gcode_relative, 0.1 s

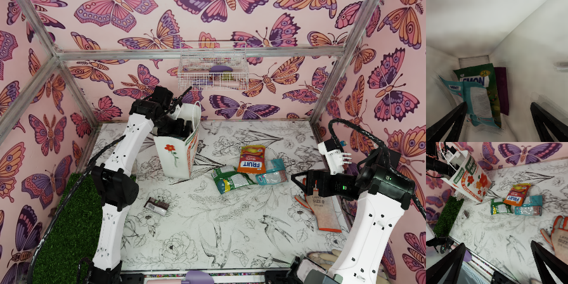R 223 -303 315, 59 52 -62, 30 -85 -42, 94. L 499 89 197, 32 -39 -87, -33 -90 28, 93. Camera -112 -30 898, 63 -1 -78, -2 -100 0

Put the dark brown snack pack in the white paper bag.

T2 G91 G1 X0.0 Y-0.7 Z3.0 A-1.6 B0.9 C1.4 S93.8
